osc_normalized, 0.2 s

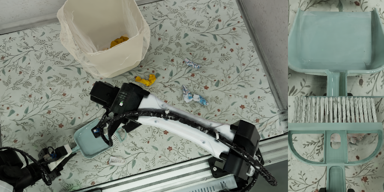R 249 51 103, -8 14 -99, 95 31 -3, 18. L 185 282 39, 24 -67 -71, -94 -34 1, 16. Camera 180 12 741, 20 -6 -98, -24 -97 1

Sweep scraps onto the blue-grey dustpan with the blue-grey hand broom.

[0.017, -0.249, 0.093, -0.014, -0.014, -0.062, 1.00, 0.046, -0.181, 0.036, -0.114, -0.042, -0.045, 1.00]
